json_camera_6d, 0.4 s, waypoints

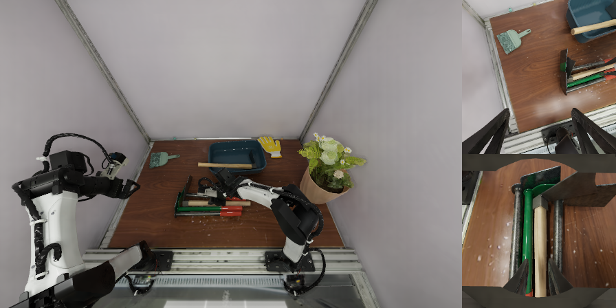R -105 235 753, -64 49 59, 1 -76 65, 31. L -412 119 584, 16 16 97, 96 21 -19, 94. Camera 798, -1 -64 -77
{"right": {"position": [-0.105, 0.235, 0.753], "rotation": [-0.767, -0.423, -0.482, 0.010, -0.759, 0.651], "gripper": 0.031}, "left": {"position": [-0.412, 0.119, 0.584], "rotation": [0.237, -0.964, 0.117, 0.959, 0.213, -0.190], "gripper": 0.094}}

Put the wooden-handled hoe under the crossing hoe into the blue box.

{"right": {"position": [-0.139, 0.265, 0.799], "rotation": [-0.756, -0.424, -0.499, 0.001, -0.762, 0.647], "gripper": 0.031}, "left": {"position": [-0.412, 0.119, 0.584], "rotation": [0.239, -0.964, 0.118, 0.958, 0.214, -0.191], "gripper": 0.094}}
